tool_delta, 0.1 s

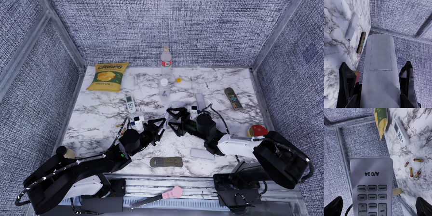R 21 718 374, -82 19 53, 6 97 -25, 89. L -10 701 331, 74 15 66, -1 -97 23, 44. Camera 882, -2 86 51, 100 3 0

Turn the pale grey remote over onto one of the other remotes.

R500491501504501499501 L500500500500500500476
